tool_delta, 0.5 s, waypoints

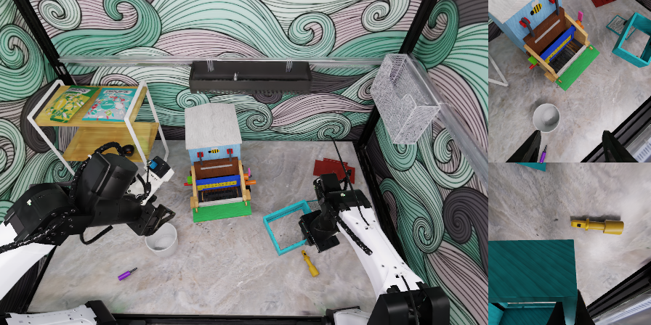R 176 747 341, -21 97 10, 39 17 -91, 7. L -191 548 332, 40 77 50, 77 2 -64, 61. Camera 885, 0 76 65, 100 0 0

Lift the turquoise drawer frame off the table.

R451427496523499444493 L517473538459505466501
